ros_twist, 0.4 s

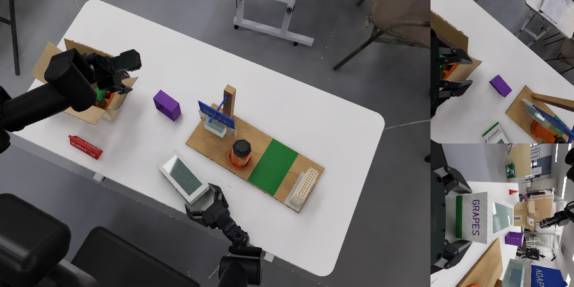R 381 -137 13, 31 91 -28, 95 -32 1, 92. L 547 201 191, 34 -16 -93, -74 -65 -16, 35. Camera 188 -314 1340, 27 15 -95, 49 -87 0

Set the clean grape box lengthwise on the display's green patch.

right_twist: {linear: {x: 0.000, y: 0.000, z: 0.000}, angular: {x: 0.00, y: 0.00, z: 0.00}}
right_gripper: {position: 0.092}
left_twist: {linear: {x: 0.005, y: -0.104, z: -0.028}, angular: {x: -0.20, y: -0.12, z: 0.48}}
left_gripper: {position: 0.036}
